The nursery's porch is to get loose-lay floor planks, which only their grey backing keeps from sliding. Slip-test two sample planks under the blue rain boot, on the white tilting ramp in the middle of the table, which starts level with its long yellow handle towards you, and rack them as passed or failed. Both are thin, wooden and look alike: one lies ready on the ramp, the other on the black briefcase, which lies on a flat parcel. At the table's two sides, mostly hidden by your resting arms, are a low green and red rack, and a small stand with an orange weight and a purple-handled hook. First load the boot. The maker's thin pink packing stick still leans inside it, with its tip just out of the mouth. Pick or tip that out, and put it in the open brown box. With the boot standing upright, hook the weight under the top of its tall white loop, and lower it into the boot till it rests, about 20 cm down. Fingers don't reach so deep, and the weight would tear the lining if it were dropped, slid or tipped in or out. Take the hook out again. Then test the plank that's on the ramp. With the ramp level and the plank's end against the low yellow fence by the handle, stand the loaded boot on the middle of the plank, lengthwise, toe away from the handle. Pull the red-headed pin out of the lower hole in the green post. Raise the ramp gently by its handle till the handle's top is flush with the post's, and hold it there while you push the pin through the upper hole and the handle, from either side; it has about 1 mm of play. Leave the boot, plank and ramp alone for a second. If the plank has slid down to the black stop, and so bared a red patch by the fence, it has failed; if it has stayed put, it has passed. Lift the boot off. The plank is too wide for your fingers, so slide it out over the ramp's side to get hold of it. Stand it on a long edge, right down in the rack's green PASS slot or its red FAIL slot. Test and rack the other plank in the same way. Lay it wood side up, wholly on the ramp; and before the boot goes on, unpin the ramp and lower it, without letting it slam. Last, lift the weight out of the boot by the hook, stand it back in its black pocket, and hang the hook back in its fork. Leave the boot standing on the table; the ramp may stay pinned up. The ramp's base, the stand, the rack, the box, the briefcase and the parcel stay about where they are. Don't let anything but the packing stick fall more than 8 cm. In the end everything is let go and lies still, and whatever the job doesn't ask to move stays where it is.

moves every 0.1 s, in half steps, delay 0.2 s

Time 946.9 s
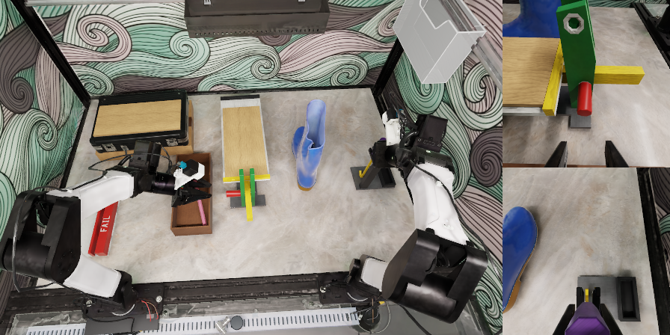C558 R586672372495573568600500507020 L471685347590544506507499400031

R500504504
R500504504
R500502504
R500502504
R500502504
R500502504
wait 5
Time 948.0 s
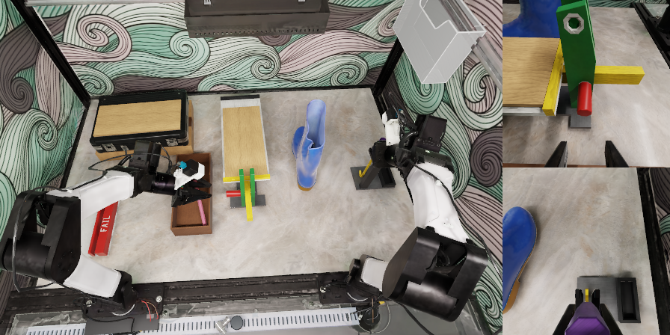C558 R586672373495573568600500507020 L471685347590544506507499400031

R500500500501500502523
R500500500501500502523
R500500500500500500519
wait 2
R501502497
R502484478
R503466461
R500442436504502500500
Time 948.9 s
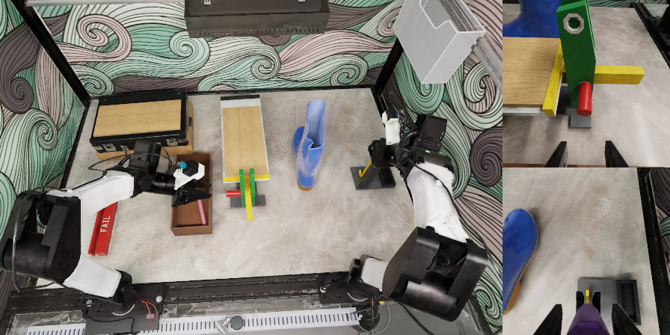C558 R586672373495572569600500507041 L471685347590544506507499400031

R491418420511502499500
R473416419525504500514
R456432422535506501514
R462466446525504504508
R454484455526506506513
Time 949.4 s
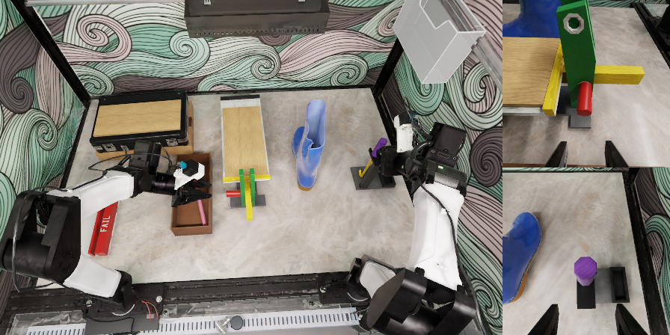C558 R585659360499564577600497503054 L471685347590544506507499400031

R448478465531508506512
R451488470526508506507
R453472474531512503508
R458468482531516503507
R454486487524516502508
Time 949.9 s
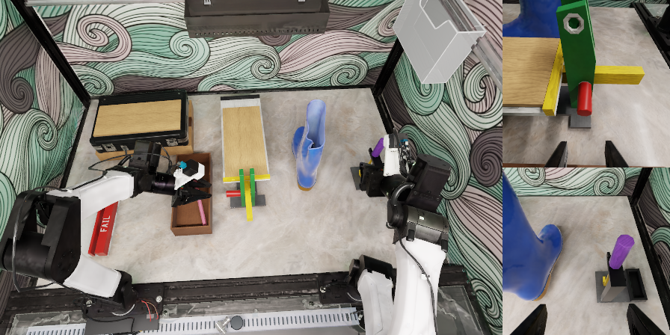C558 R573656351497548588600499504070 L471685347590544506507499400031

R464484488523520503500
R476482495522526502506
R482484496520528503500
R478482498520530503506
R477480499523530503500
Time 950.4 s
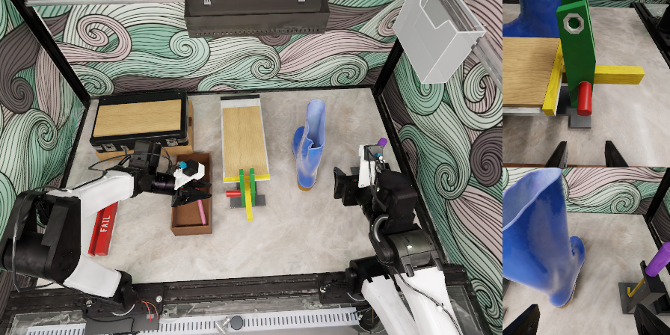C558 R557657348492540591600498510080 L471685347590544506507499400031

R473480501524530505507
R480484505524530505505
R487482505522530506500
R494476506520528507500
R496474505518524508505
